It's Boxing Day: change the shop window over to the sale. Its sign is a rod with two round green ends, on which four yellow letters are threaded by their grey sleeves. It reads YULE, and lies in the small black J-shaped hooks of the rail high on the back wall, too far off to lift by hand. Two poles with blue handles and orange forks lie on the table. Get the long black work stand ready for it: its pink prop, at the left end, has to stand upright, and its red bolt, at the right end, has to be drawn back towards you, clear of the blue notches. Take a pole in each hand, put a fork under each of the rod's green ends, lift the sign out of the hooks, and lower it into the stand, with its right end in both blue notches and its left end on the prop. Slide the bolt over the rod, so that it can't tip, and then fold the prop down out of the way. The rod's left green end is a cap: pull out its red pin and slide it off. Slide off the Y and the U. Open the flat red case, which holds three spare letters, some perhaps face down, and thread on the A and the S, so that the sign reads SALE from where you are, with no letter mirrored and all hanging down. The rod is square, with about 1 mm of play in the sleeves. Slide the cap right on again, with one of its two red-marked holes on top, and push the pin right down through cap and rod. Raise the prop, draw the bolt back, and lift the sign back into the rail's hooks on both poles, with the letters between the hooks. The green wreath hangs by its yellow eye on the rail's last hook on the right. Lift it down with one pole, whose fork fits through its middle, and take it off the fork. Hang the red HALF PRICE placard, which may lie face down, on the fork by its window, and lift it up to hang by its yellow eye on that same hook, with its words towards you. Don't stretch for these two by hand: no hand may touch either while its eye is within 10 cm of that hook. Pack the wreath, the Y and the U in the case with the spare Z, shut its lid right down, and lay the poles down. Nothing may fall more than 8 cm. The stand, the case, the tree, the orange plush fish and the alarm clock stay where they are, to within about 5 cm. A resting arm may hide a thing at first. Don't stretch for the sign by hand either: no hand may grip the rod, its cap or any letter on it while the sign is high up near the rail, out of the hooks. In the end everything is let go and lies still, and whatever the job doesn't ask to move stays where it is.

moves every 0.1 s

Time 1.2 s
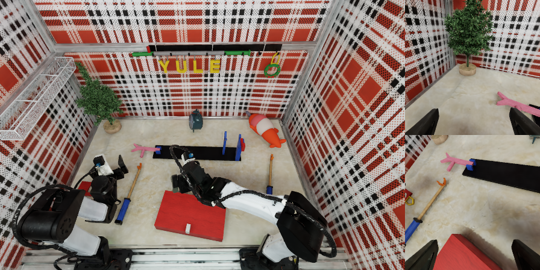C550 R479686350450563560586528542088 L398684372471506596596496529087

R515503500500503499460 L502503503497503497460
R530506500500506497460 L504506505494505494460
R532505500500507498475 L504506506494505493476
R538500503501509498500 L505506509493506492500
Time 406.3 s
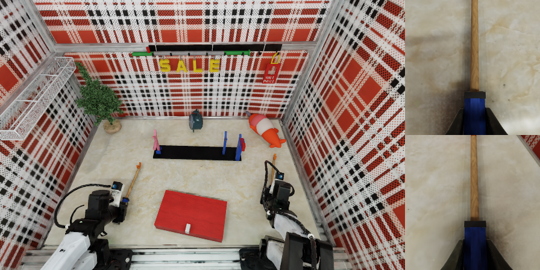C550 R578717347521570568596499472024 L415715334510579561598501483024

R497509501502497500490 L504508501501503499490
R497506501502497500490 L504504501501503499490
R497503501502498500490 L504501502502503499490
R497502500 L504499501501503499490
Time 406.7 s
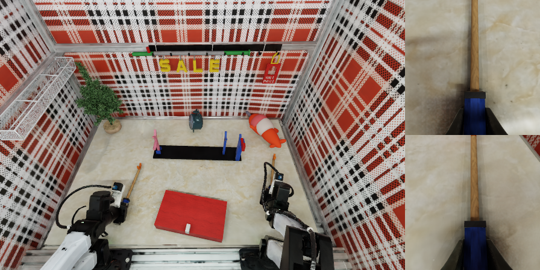C550 R578718348521569569596499472024 L415717334510579561598501483024

R497502499 L504499500501503499490
R497503499 L504500500500503499490
R497503499 L504500500500503499490
R497503499 L503500500500503499490
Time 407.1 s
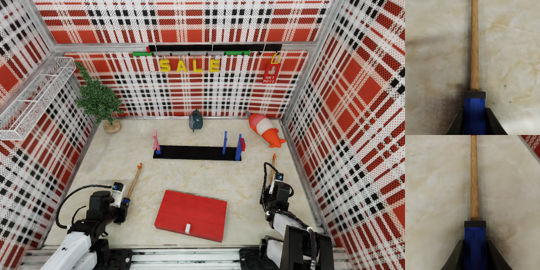C550 R578718348521568570596499472024 L416717334511578561598501481024

R497503498 L502500499
R497503497
R498503497
R498504497
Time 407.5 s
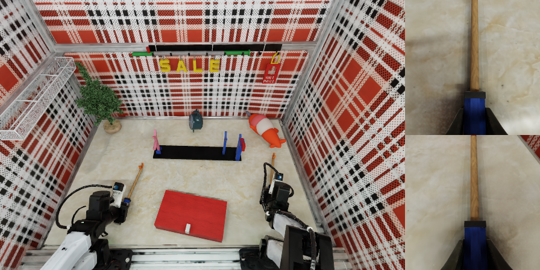C550 R578718348520568571596499473024 L416716334512578561598500480024

R498504497
R498504497
R498503497
R498504497498499501527 L500500499500500500527
R499504497498500501527 L500501499500500500527
R499503497498500500523 L500501499499500500523
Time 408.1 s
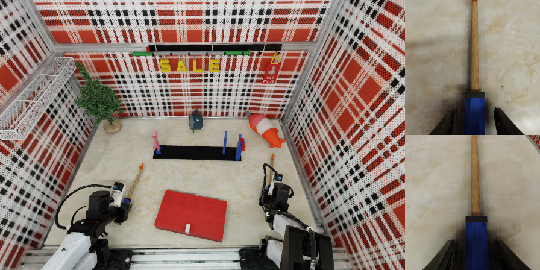C550 R577719347518569570597500475049 L416716335513577562598501480049

L500502498
R502497503 L500502498
R503496503 L500502499
R503479503 L500486499
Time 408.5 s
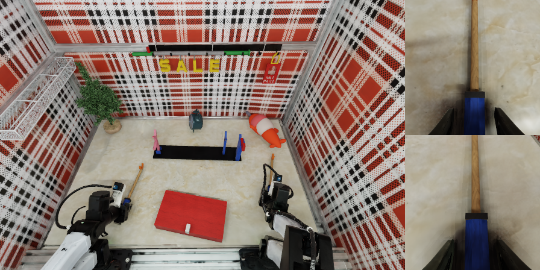C550 R577720346518570569597500475049 L416716334512578561598500480049

R502463503 L500469499
R503444504 L501448500
R502439502 L501438501
R500446494495500501500 L501439496
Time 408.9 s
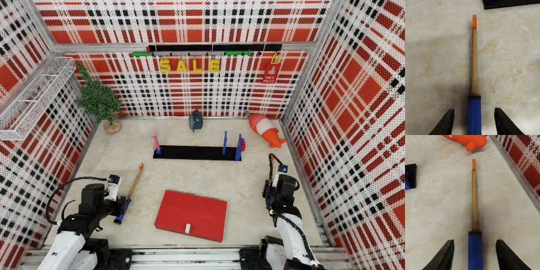C550 R578700350520564575597500474049 L416700337513576564598501480049

R498451489492500502500 L501444491496500501500
R498457488492500502500 L501452489495501501500
R498461489493500501500 L500459490495500501500
R498479490494500501500 L500478490495500501500
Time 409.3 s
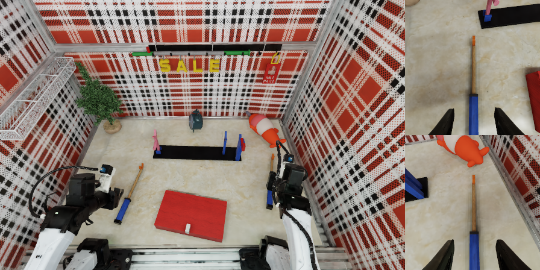C550 R578685350519566572597500475049 L416683336513576564598501479049

R498492491495500501500 L500491492495500501500
R499500493497500500500 L500500493496500501500
R499498496 L500499496
R500494499 L500495499
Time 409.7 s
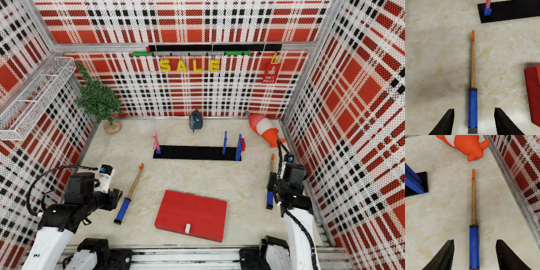C550 R577685348518570569597500475049 L416683334513579560598500479049

R500494500 L500494500
R501494501 L500494501
R501495502 L500496501
R501495502 L500498501
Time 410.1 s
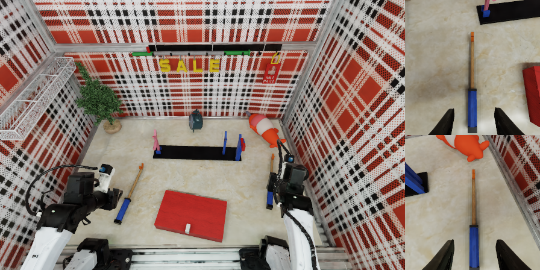C550 R577685347518569570597500475049 L417682334513578561598500479049

R501496502
R501497501
R501498501
hold
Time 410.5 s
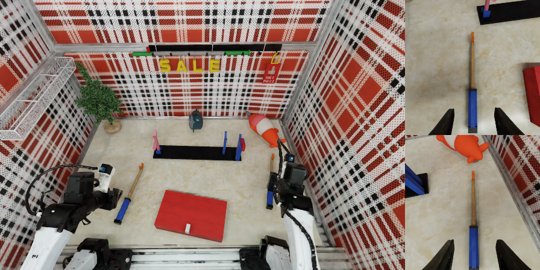C550 R577684347519569570597500474049 L416682334513578561598501479049

hold
hold
hold
hold
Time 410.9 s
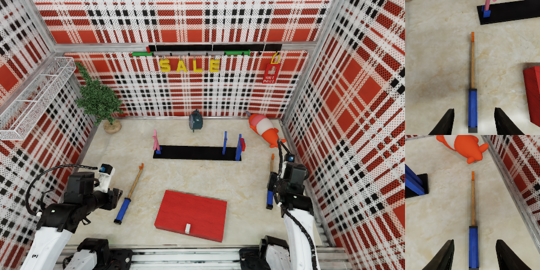C550 R577684348519569570597500474049 L416682334512578561598501479049

hold
hold
hold
hold
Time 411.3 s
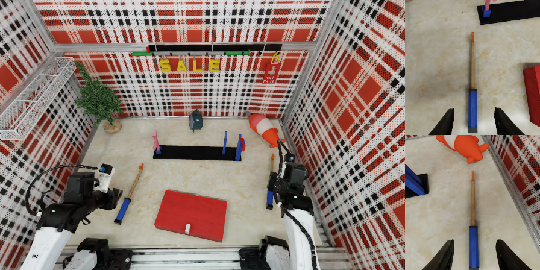C550 R577684348519569570597500474049 L416682334512578561598501479049

hold
hold
hold
hold
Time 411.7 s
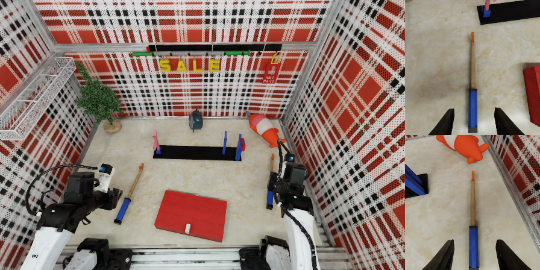C550 R577684348519569570597500474049 L416682334512578561598501479049

done
